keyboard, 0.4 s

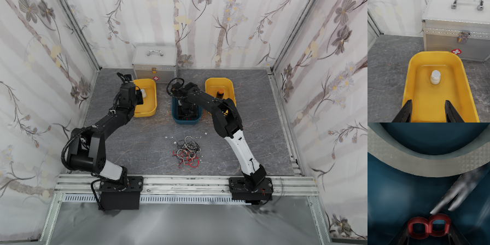R 16 947 548, 1 100 -3, 100 -1 5, 48. L -257 799 617, -9 52 85, 99 0 10, 44. Camera 963, 0 88 48, 100 0 0

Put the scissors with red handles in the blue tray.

R> f1 k1 z15
